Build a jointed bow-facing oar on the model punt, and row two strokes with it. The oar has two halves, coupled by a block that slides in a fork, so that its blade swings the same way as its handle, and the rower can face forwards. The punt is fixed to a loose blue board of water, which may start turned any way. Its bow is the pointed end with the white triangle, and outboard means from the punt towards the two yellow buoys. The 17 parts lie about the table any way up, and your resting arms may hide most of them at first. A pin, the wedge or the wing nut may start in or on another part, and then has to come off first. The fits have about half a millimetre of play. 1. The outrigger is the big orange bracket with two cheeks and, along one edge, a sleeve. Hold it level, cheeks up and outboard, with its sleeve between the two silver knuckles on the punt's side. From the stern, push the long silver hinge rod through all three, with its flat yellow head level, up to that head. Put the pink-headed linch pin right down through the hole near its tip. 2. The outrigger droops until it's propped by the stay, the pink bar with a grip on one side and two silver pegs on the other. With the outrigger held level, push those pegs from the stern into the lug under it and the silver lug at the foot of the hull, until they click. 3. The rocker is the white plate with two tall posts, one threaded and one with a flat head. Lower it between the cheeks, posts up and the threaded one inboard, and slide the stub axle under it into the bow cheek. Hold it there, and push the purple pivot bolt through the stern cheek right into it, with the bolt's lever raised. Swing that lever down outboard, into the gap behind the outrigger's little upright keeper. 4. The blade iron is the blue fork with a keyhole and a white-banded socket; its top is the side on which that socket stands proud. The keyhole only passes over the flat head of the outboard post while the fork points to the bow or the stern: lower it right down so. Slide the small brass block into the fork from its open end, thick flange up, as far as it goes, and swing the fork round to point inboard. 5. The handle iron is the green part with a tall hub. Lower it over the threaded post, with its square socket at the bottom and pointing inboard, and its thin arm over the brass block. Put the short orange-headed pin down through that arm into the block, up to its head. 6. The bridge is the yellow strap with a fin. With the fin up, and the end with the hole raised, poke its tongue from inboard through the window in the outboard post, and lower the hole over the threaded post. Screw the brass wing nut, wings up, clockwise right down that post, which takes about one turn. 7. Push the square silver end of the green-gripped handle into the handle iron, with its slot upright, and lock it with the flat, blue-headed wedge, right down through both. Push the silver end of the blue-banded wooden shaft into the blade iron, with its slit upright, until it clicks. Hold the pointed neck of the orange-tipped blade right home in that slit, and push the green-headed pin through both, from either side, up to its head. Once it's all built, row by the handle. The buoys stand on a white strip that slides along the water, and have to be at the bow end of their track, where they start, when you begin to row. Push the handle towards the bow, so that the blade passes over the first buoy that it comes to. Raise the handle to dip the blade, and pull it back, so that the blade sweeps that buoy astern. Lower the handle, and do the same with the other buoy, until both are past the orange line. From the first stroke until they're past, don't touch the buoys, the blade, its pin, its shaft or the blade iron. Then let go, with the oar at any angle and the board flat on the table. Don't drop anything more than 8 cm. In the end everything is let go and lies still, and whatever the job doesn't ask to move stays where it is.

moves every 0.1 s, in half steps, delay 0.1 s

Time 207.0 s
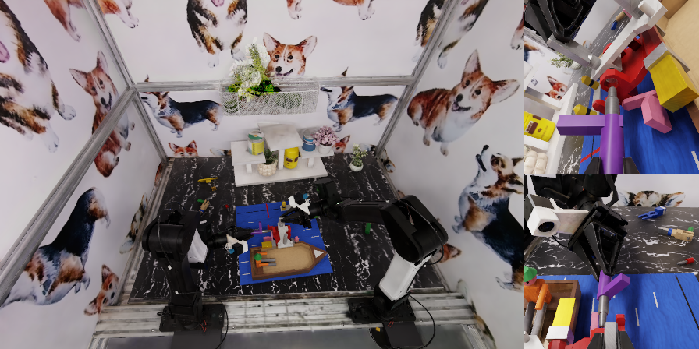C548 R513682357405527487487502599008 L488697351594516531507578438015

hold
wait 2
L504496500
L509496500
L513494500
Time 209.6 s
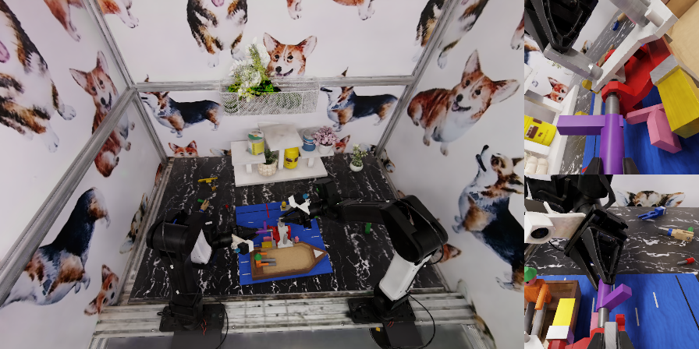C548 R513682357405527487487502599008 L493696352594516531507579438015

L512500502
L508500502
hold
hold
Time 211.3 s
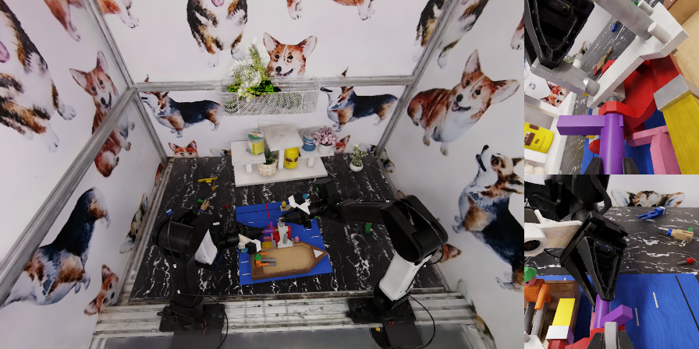C548 R513682357405527487487502599008 L499697352593517532507579438015

L503496499
L503496499
L503496499
L503496499
L503496499
hold
L503496499
hold
L502496501488502498490
L502496501472502497490
L502496501460502495490
L502498501451500495490
L500498500449500494490
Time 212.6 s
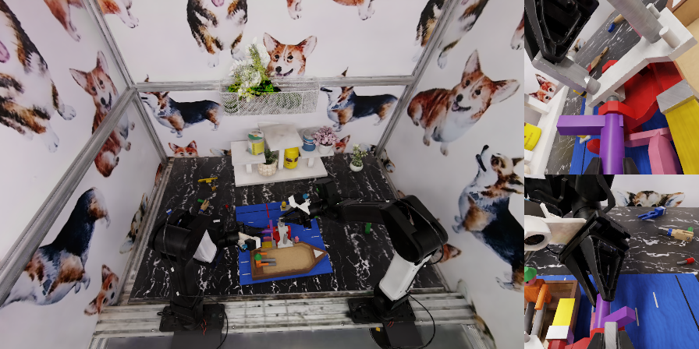C548 R513682357405527487487502599008 L499697352594521529508568427015

L500498500446500495490
L499498502446500495490
L499498502446500495490
L499498502446498495490
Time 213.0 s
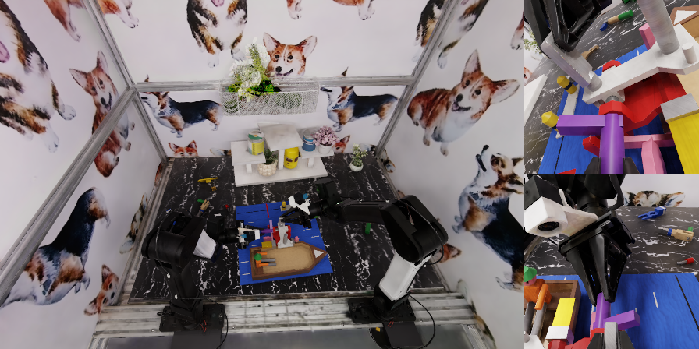C548 R513682357405527487487502599008 L499697352594525523509547412015

L499498502446498495490
L499498502446498495490
L498498504446498495490
L498498504446498495490
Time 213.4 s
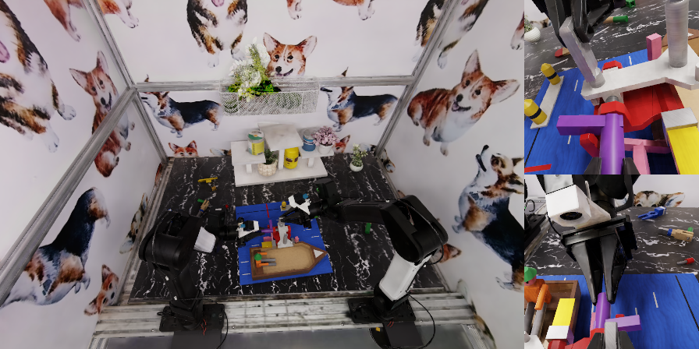C548 R513682357405527487487502599008 L499697352595527516510521403015

L496498503448496495490
L496498503463496497490
L496498503479498498490
L498498504491498500490
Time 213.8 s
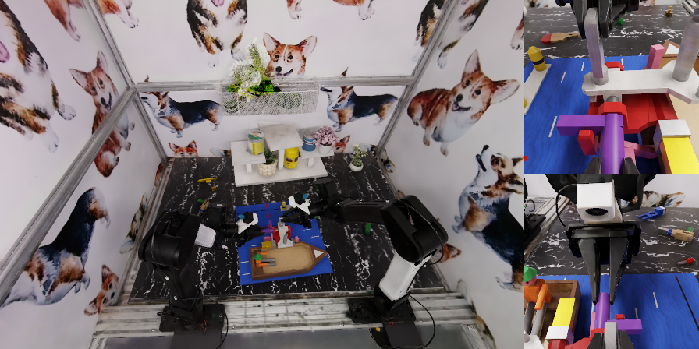C548 R513682357405527487487502599008 L499697352595528511511500401015

L498498504
L498498504
L498498504
L498498504
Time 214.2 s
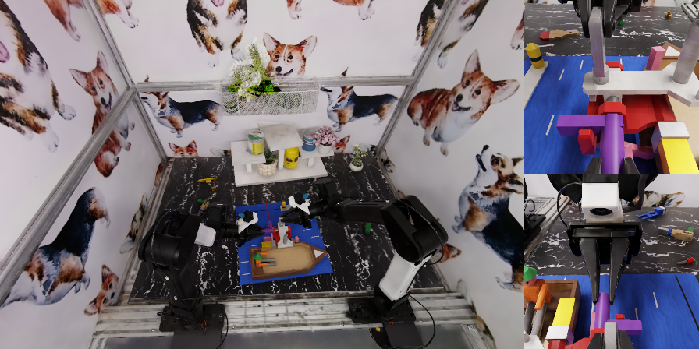C548 R513682357405527487487502599008 L499697352595528510511498401015

L498498504
L498498504
L498498504
L498498504
L498498504
L498498504
R498500499500500500514 L498498504502498501514
R498500499500500500510 L498498504502498501512
R498498499500500500508 L498498504502498501510
R497490501 L496504498
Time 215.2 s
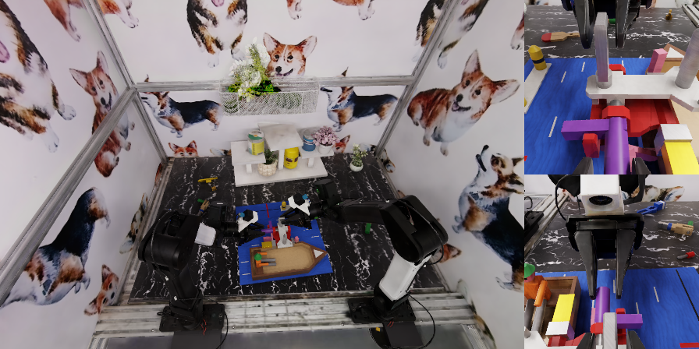C548 R514684357405529488489504599018 L499695353596527511511500401027

R495486502504496505500 L497508494
R495486502504496505500 L497508494
R495486502504496505500 L497508492
R496476503503498506500 L489504492
R496468503503498506500 L481502490
R497462501504498505500 L478498491
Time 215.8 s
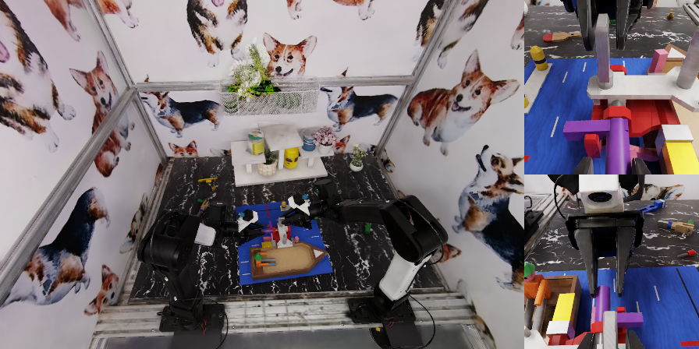C548 R513684357405529488489505599018 L498695353595528511512500401027

R497464501504498505500 L480500492
R498462499 L484502487496504498500
R499458497 L482500486496506498500
R499454497504498505500 L481496488496506498500
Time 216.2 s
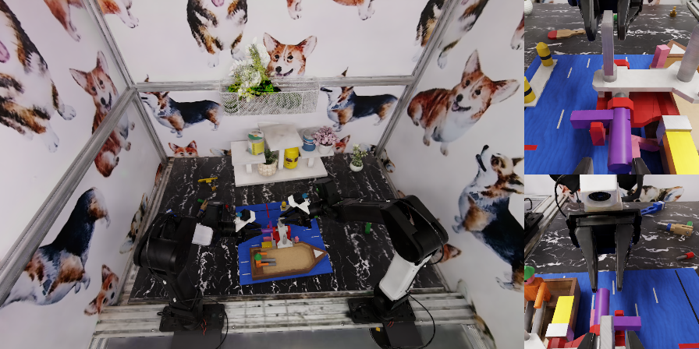C548 R513683357405529488489505599018 L495696353595529513513500401027

R499450497504498505500 L479492489497504496500
R499454497504498505500 L484490492498506495500
R499462497 L492492494500506496500
R500470496 L497492494500506496500
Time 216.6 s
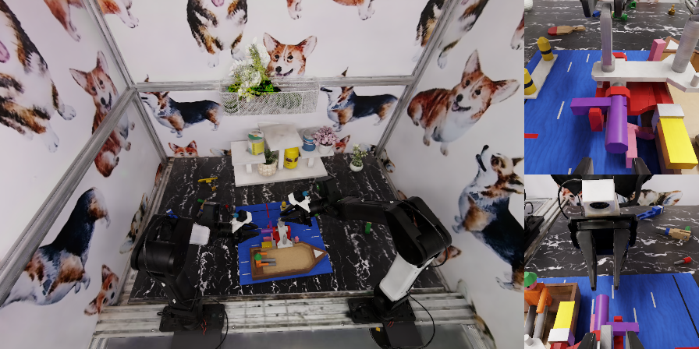C548 R513679358405529488489504599018 L493696352595530512513499401027

R500472496 L500492496500504496500
R500472496 L499490497500504496500
R500472496 L499490497
R499474497 L499492497
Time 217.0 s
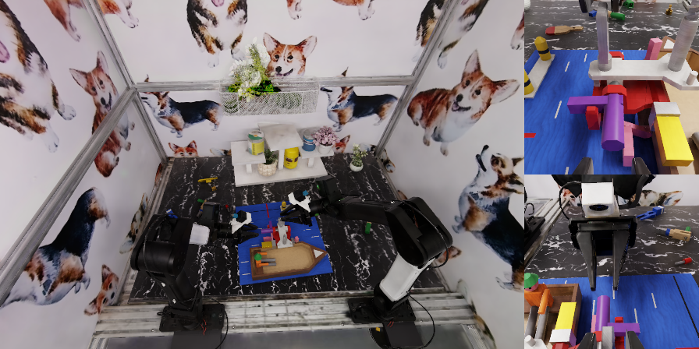C548 R513678357405528488488503599018 L493695352595529511512499401027

R498482499 L500494500
R498494499 L500496500
hold
hold
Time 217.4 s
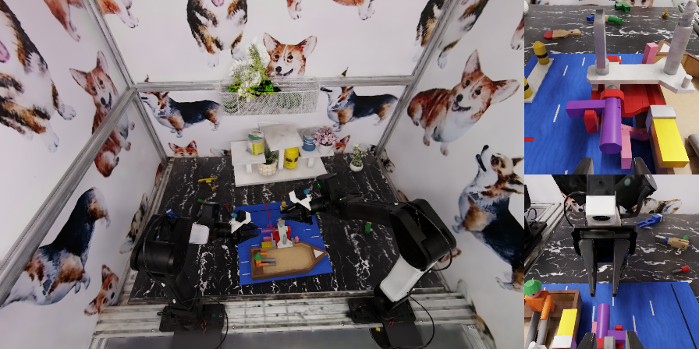C548 R513676357404527488488502599018 L493694351596528510511499401027

hold
hold
R506482488 L483502507493490505500
R510464476 L464502513488482510500
R513456471508504489500 L445502519481472515500
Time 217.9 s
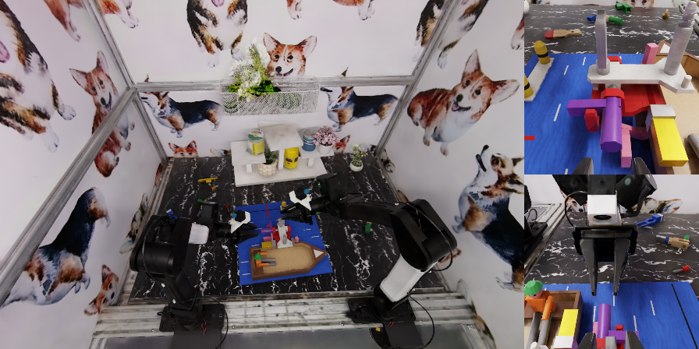C548 R514673356404527488488502599018 L491694352595528512514497401027

R513462471516510479500 L435508520475464521500
R512480477524514467500 L432516518470462523514
R509492482529518461500 L431522516467460524514
R512498486533520459500 L428526517464458522508
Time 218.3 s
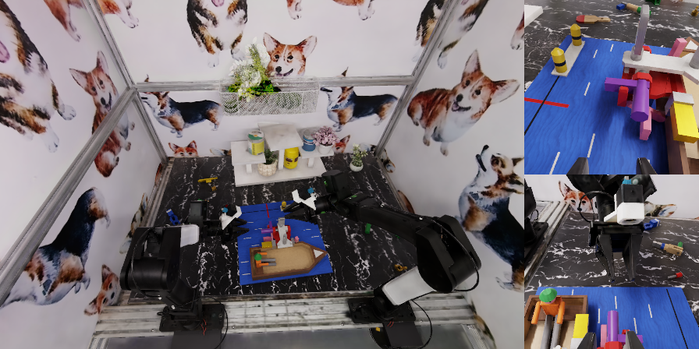C548 R515664351407535495491492599018 L480692356589537526531492405040

R517500489533522459500 L427526514464456522500
R521500491537522459500 L426524516465454520500
R522500493539522460500 L426520516465454520500
R522500493541522461500 L425520517466454518500
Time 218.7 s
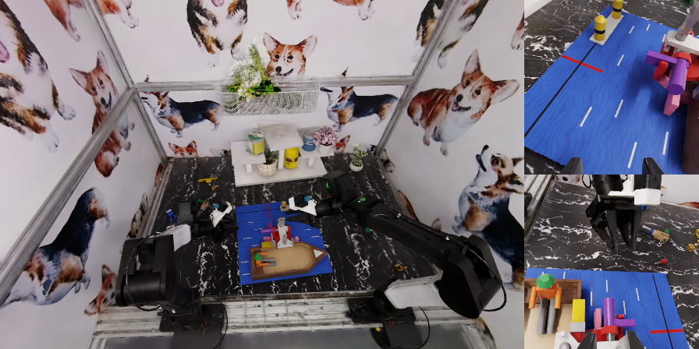C548 R516661346414550508496476597018 L469693359579548539552483416040

R523500494542524463500 L423520518466452518500
R525500495545524465500 L423520518467452516500
R528502494547526466500 L422520516467450516500
R531512493547526466500 L421518517469450516500
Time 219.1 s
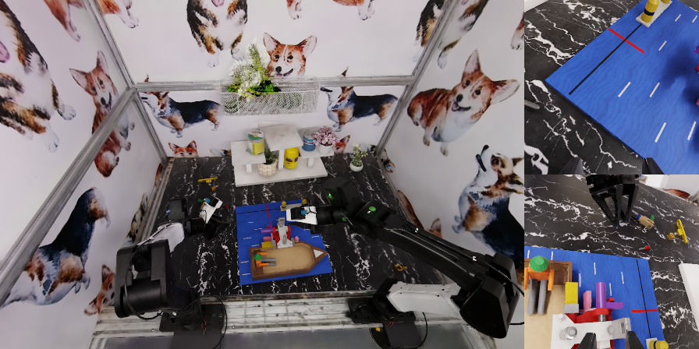C548 R517657341421557525498456590018 L458693363565559548570477432040

R535524494544528467500 L421516517469450516500
R536532496546530468500 L420516519472448515500
R535532498548532469500 L418514518472448515500
R533530502551532472500 L416516517475446514500
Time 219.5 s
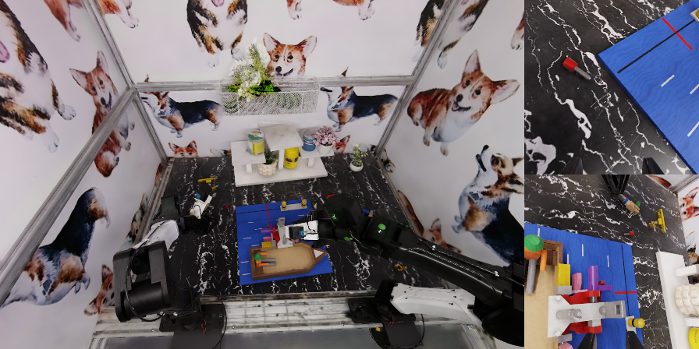C548 R520659334431559541496440580018 L447694366550568554584475452040

R532524508553534476500 L416514517475446514500
R532520512555536481500 L416514517476444515500
R530514511558536485500 L414514518476444515500
R528510510557536489500 L412516517477444513500
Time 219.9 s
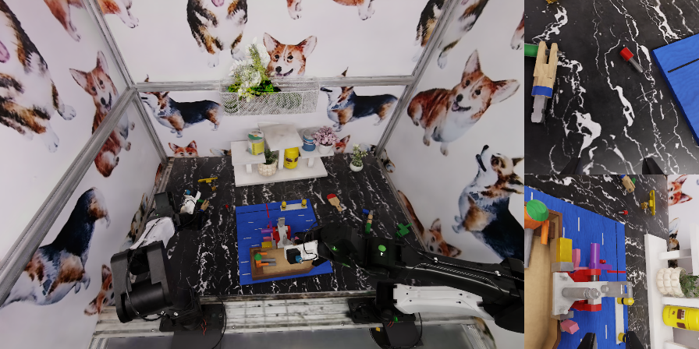C548 R522665329442556559493424565018 L436694369533575557594478476040

R528504510558538492500 L410520516477442513500
R525494517546532499500 L410522516476442512500
R519484524533528502500 L411524514477442513500
R515482528521522504500 L408522515479440514500
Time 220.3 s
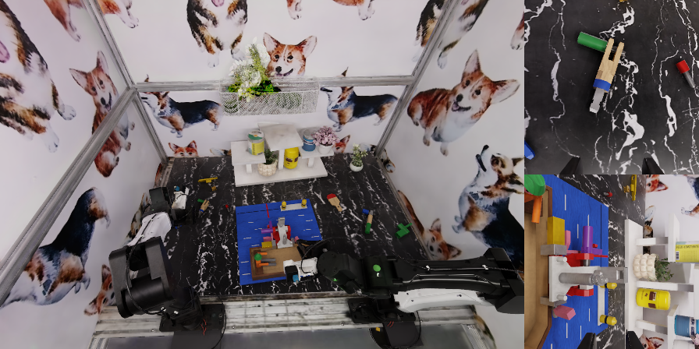C548 R524668327449545573494413549018 L425694372515581557598481501040

R510486523514516503500 L409522513482440513500
R507494517511512501500 L408524515482440513500
R504496513510510498500 L408526515484440514500
R506500510508508497500 L430524509486454513500
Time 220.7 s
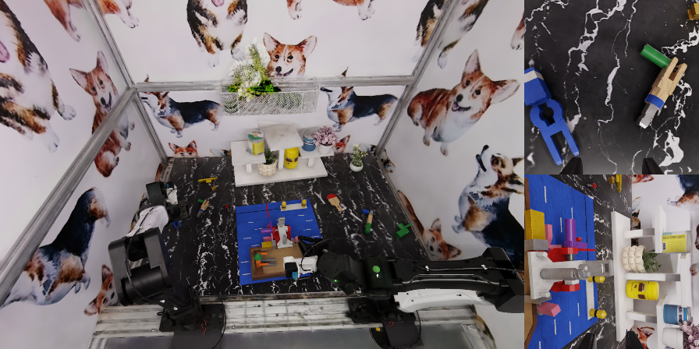C548 R525665329452540578498411545018 L413695376497585553596487526040

R505502507505506498500 L437526508487456511500
R504502505 L441526510489458512500
L439526513491458513500
L453524507492468511500
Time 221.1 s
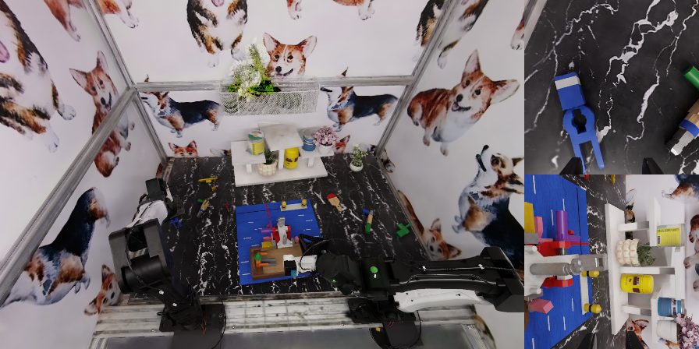C548 R526666330454539580499410543018 L407697377486587548590491542040

L462524507494472511500
L467524512496474512500
L470526514496476512500
L472526515496476512500
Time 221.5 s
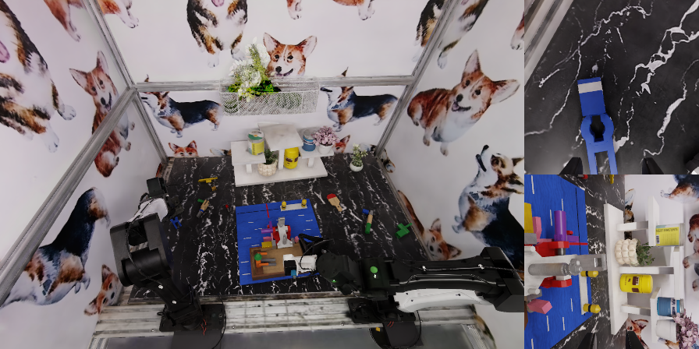C548 R526665330454538580499410543018 L403700377480588544586494552040

L473522513498478512500
L476522515499478511500
L476522515499480511500
L480518512499484511500
